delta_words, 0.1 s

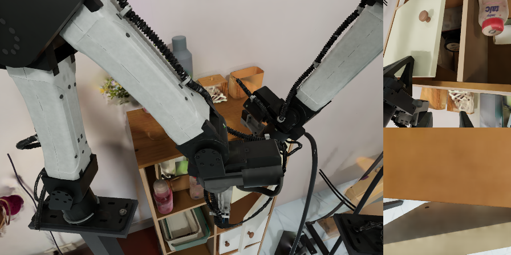R 163 472 475, -16 90 41, 93 1 36, 0. L 57 392 370, 18 65 74, -98 9 15, 24. Camera 698, -3 60 80, 100 5 0

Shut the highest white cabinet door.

R left 13 down 3 away 23 cw 1 tipright 1 L right 0 open 1
